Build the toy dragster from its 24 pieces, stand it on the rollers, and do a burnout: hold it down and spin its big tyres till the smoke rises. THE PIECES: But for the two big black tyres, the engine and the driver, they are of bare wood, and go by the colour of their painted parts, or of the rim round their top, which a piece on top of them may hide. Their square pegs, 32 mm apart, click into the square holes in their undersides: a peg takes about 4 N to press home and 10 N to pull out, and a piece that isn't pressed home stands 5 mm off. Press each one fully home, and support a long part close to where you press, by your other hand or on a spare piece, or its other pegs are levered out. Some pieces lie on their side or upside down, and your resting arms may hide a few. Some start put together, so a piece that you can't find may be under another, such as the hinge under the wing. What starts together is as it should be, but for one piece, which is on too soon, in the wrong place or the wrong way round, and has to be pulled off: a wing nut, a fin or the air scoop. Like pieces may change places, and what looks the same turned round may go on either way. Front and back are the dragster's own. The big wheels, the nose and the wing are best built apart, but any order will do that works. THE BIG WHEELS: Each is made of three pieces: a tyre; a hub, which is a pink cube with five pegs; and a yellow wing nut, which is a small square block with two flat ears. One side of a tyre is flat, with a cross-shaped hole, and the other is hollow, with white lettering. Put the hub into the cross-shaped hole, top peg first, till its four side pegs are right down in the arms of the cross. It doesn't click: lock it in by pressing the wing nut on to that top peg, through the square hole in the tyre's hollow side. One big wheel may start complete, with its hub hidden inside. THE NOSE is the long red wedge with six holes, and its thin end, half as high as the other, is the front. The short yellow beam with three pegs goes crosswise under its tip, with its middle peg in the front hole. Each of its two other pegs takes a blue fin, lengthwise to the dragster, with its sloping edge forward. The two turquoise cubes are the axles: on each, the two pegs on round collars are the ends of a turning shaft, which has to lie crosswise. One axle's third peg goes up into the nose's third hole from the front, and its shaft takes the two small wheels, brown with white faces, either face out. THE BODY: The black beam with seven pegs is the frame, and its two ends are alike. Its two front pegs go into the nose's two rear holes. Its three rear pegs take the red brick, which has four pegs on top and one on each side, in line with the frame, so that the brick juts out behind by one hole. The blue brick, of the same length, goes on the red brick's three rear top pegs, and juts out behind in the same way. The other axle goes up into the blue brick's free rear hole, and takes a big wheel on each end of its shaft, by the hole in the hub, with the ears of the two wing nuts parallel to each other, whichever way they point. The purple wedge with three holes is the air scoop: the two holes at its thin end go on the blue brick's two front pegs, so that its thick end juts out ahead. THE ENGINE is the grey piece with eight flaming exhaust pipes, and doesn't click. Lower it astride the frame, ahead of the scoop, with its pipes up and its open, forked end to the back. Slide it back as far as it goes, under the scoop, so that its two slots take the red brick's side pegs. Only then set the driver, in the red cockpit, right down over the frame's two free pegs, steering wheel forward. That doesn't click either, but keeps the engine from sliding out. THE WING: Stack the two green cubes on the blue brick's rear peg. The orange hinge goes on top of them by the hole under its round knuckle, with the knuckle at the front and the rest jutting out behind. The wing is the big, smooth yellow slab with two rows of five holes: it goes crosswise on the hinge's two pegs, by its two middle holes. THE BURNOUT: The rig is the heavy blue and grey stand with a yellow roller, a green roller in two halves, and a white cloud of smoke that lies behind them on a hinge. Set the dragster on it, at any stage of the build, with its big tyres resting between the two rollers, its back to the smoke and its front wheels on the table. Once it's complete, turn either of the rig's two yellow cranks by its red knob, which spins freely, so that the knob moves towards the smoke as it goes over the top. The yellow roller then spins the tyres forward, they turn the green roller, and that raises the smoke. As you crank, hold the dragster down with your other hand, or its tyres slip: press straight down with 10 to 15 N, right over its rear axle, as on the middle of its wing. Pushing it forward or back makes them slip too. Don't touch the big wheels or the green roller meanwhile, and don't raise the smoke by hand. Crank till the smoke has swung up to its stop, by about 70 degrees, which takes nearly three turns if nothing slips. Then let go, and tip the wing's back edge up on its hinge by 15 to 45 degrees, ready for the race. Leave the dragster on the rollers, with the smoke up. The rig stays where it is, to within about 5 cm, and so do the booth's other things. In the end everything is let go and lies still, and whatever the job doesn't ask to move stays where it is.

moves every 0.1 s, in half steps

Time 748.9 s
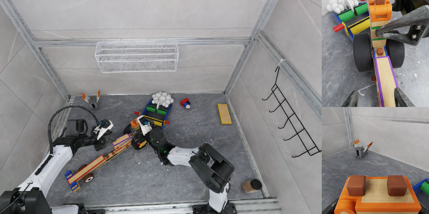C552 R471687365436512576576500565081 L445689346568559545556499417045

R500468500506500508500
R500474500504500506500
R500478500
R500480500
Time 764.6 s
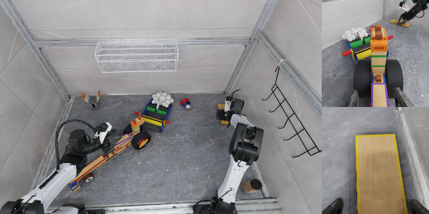C552 R609723407512577563599493488081 L452683347572529563566498425045

R500492508
R500492508
R498496506
R498496506
R498496506
R498496506
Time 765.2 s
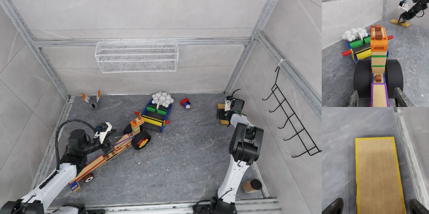C552 R609722407513576564599493488081 L452683347572529563566498425045

R498498504
R498500504
hold
hold
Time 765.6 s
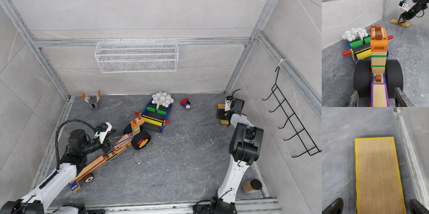C552 R609722407513576564599494488081 L452683347572529563566498425045

R498498504
R498498504
R498498504
R500504510
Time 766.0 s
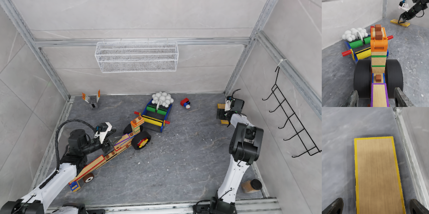C552 R609722407513576564599494487081 L452683347572529563566498425045

R499510514
R501514518
R499510514
R499504516
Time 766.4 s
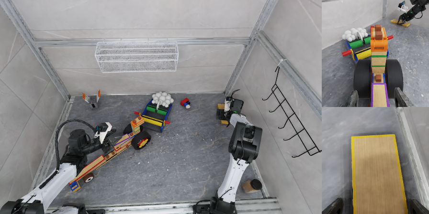C552 R610726409513577563599494487081 L452683347572529563566498425045

R499500518506502498500
R499500518506502498500
R499502516506502498500
R499504516
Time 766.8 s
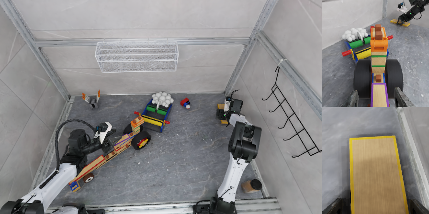C552 R610727410513576563599494486081 L452683347572529563566498425045

R499500516
R497500512
R498500508
R496500506
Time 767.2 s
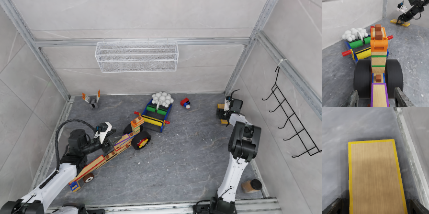C552 R611726411514576564599494486081 L452683347572529563566498425045

R496500506
R496500506
R496500506
R496500506
R496500504
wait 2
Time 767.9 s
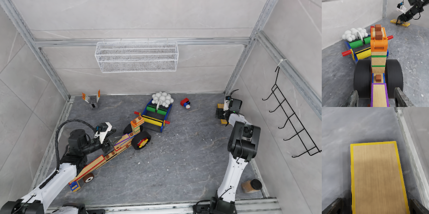C552 R610726412514575565599493486081 L452683347572529563566498425045

hold
hold
R502500500500500500460
R500500498500500500460
R500502498500500500460
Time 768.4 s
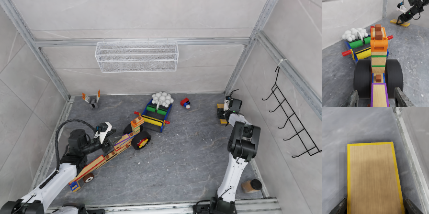C552 R610726412515575565599493485066 L452683347572529563566498425045

R500502498500500500460
R500502498500500500460
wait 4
R492472496
R484444491
R472430489
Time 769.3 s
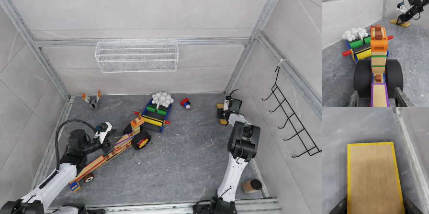C552 R610726412515575564599493485066 L452683347572529563566498425045

R461414486
R459404486
R465398486
R481418485
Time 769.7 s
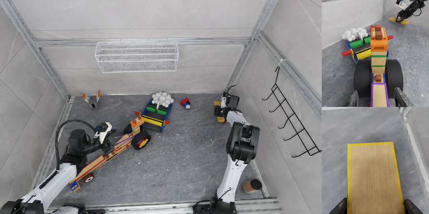C552 R603718411513575564599493487066 L452683347572529563566498425045

R495442486
R501460486
R503464488
R502462490
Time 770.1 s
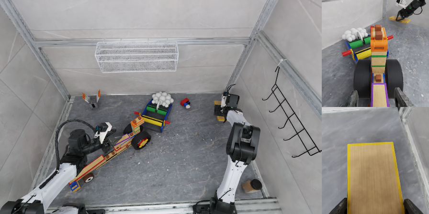C552 R603717411514576564599493486066 L452683347572529563566498425045

R502462492
R502460492
R502460492
R502460492
R502460492
R502460492
R502460492
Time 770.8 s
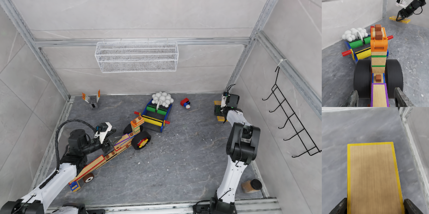C552 R603716410514576564599493486066 L452683347572529563566498425045

R502462494
R502470496
R500488498
hold
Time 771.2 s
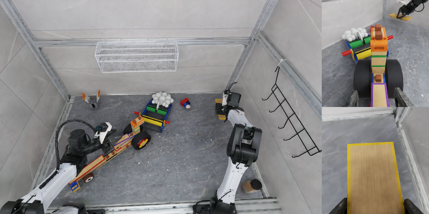C552 R603711410515574565599493486066 L452683347572529563566498425045

R500504498
R502504498
R502504498
hold
R472494489498494500490
R445484479498488500490
R443480479498488500490
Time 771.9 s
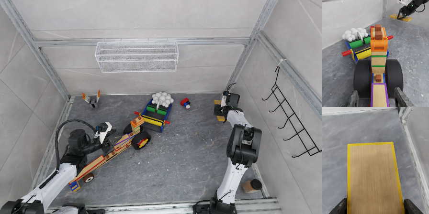C552 R599712407513576564599493488066 L452683347572529563566498425045

R431466483500486500490
R429460483502486500490
R423466473500484500490
R417468470500484500490
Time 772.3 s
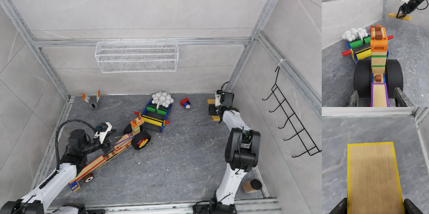C552 R587705404508575565600493496066 L452683347572529563566498425045

R417468472500484500490
R419468472500484500490
R447480482498490500490
R449482480498490500490
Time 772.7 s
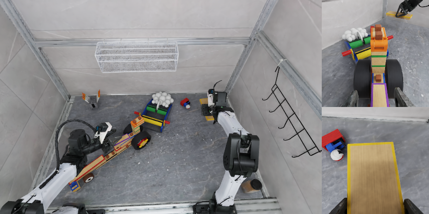C552 R575699401502574567600493505066 L452683347572529563566498425045

R443482477498490500490
R429476471496488500490
R443480479498490500490
R443476481500490500490
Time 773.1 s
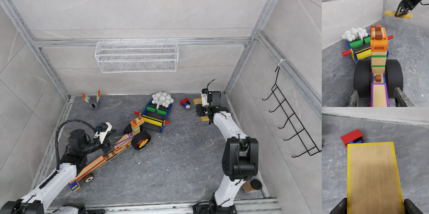C552 R564695397498575567599493511066 L452683347572529563566498425045

R443476479500490500490
R433472475498490500490
R447478482498492500490
R443474481500490500490
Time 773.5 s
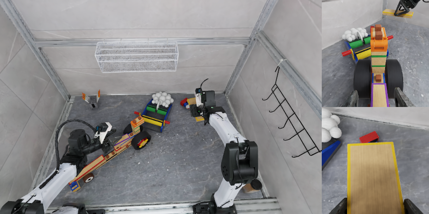C552 R554691394494575566598493517066 L452683347572529563566498425045

R443468483502490500490
R435456483502488498490
R446458490504492500490
R440454489504490500490
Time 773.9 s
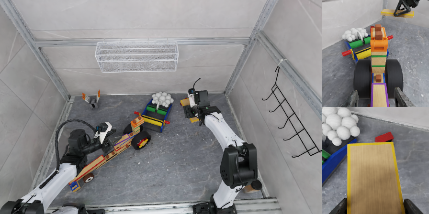C552 R546689391490575565597493523066 L452683347572529563566498425045

R438452489504490500490
R429448485504488500490
R444454489506492500490
R445456487504492500490
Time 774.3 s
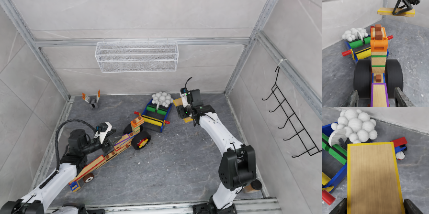C552 R534684387485575564595492530066 L452683347572529563566498425045

R441458487504492500490
R429454487502490500490
R417458484502486500490
R415464482500486500490
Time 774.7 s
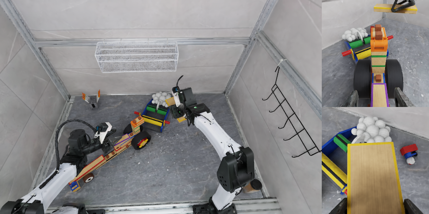C552 R523677383481574564593492537066 L452683347572529563566498425045

R421476482498488498490
R423482482496488498490
R423486486494488496490
R421490486494488496490
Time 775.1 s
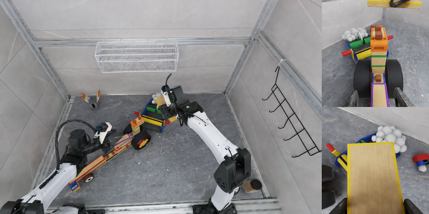C552 R510670379475573563589492545066 L452683347572529563566498425045

R446502494494494496490
R446500492494494496490
R440496489494492496490
R436492493496492496490
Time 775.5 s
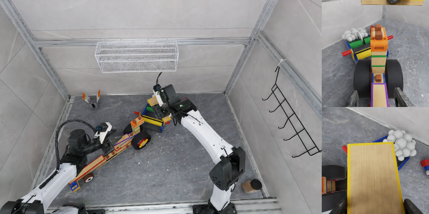C552 R501667376472574561587492549066 L452683347572529563566498425045

R435490487498490496490
R445496485496492496490
R458502492496494496490
R464504496496496496490
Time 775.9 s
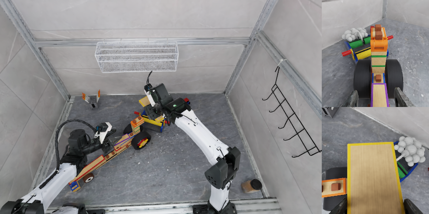C552 R492662372468574560584492554065 L452683347572529563566498425045

R468508499496496496490
R470508501496496496490
R472516503
R474522505
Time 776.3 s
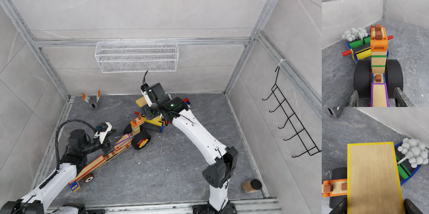C552 R489661371467574558582492556065 L452683347572529563566498425045

R478524507
R482528509
R485530511
R487532513
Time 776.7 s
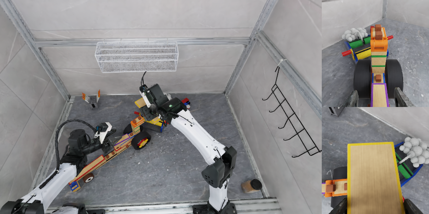C552 R488662370467575558582492557065 L452683347572529563566498425045

R487536513
R487532513
R487524513
R487516513
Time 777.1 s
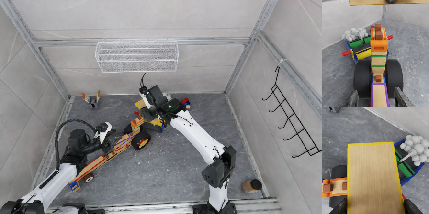C552 R488664370468575557582492556065 L452683347572529563566498425045

R487516513
R487518511
R490520510
R494520506
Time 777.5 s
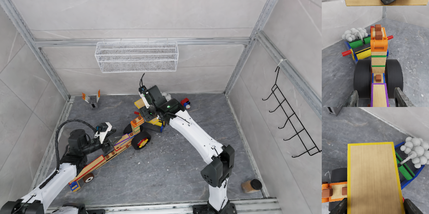C552 R487665371468575558582492556065 L452683347572529563566498425045

R496512504
R498508502
R498508502
R498508502
R498508502
R498508502
R498508502
R498508502
R498508502
